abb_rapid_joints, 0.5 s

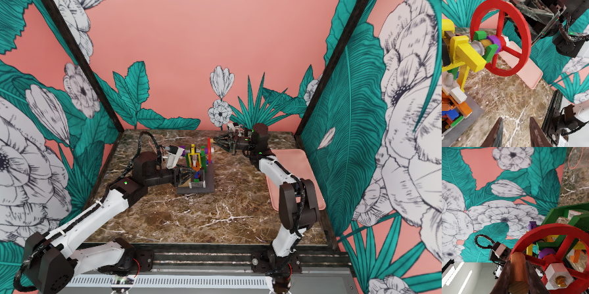R joints 14 101 73 28 -70 90, 398 -47 310, 12 99 0, -1 0 -100, 16. L joints -29 67 50 -7 33 -23, 275 47 260, 40 -85 -33, -64 -52 56, 31. Camera -122 -60 910, 63 -1 -78, 1 -100 2
T_ROB_R: MoveAbsJ [14.0,101.0,72.6,27.6,-69.6,89.6], vmax, fine, tool0;
T_ROB_R: g_MoveTo 16.3;
T_ROB_L: MoveAbsJ [-29.4,66.6,50.3,-7.3,33.1,-22.6], vmax, fine, tool0;
T_ROB_L: g_MoveTo 30.7;

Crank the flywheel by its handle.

T_ROB_R: MoveAbsJ [14.3,97.8,69.3,27.7,-70.0,89.7], vmax, fine, tool0;
T_ROB_R: g_MoveTo 15.4;
T_ROB_L: g_MoveTo 29.5;
